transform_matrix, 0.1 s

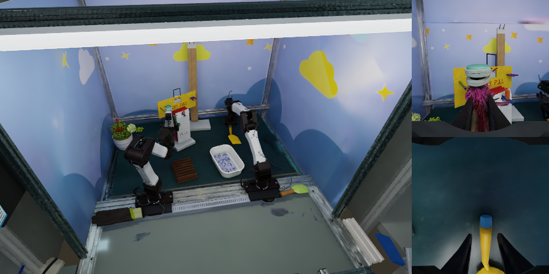R 569 -257 36, 32 -6 -95, -19 -98 0, 46. L 349 177 316, 92 -7 38, -7 -100 -3, 23. Camera -795 143 1051, 77 -12 -62, -15 -99 0
right matrix: 0.928 -0.188 0.320 0.569 -0.178 -0.982 -0.063 -0.257 0.327 0.002 -0.945 0.036; gripper: 0.046
left matrix: -0.380 -0.067 0.923 0.349 -0.006 -0.997 -0.075 0.177 0.925 -0.034 0.378 0.316; gripper: 0.023

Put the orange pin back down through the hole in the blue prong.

right matrix: 0.920 -0.195 0.340 0.581 -0.186 -0.981 -0.060 -0.262 0.345 -0.008 -0.939 0.021
left matrix: -0.366 -0.086 0.927 0.365 -0.010 -0.995 -0.096 0.181 0.931 -0.045 0.363 0.311; gripper: 0.019
